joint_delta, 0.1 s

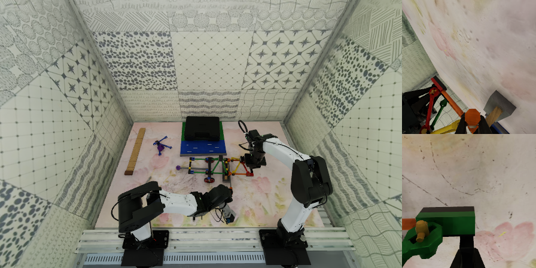R joints 15 103 76 -60 0 18, 326 -222 79, 2 0 -100, -6 -100 0, 10. L joints -70 97 42 18 -14 107, 190 -86 81, 49 -65 -59, 3 68 -73, 12. Camera -99 53 877, 64 0 -77, -1 -100 -1

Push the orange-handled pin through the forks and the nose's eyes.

R500500500500500500490 L514505511508507512488
